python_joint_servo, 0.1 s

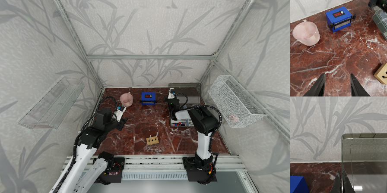R joints 22 120 56 67 23 -1, 527 -159 163, 100 -1 4, -1 -100 0, 2. L joints -16 45 49 -44 11 10, 238 201 224, 66 -39 -64, -51 -86 -1, 40. Camera -45 55 798, 63 1 -77, 0 -100 -1
right.servo_j([0.391, 2.099, 0.982, 1.161, 0.398, -0.013])
right.gripper.move(0.002)
left.servo_j([-0.283, 0.779, 0.848, -0.767, 0.196, 0.174])
left.gripper.move(0.040)

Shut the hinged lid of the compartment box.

right.servo_j([0.381, 2.129, 1.010, 1.147, 0.390, -0.007])
right.gripper.move(0.000)
